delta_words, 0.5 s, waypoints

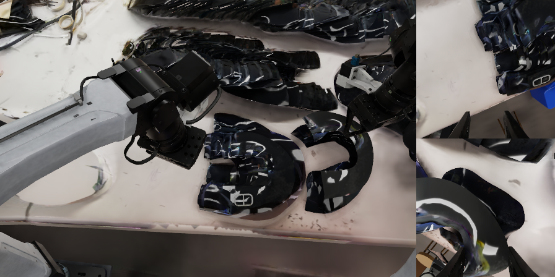R 324 636 310, -23 96 -16, 88 27 39, 50. L -38 594 232, 16 99 3, 90 -14 -42, 40. Camera 723, 1 91 41, 100 -2 0

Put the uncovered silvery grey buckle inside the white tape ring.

R down 30 near 4 tipnear 2 ccw 4 tipright 1 close 3 L right 47 down 14 near 21 tipaway 8 cw 23 tipleft 5 open 1
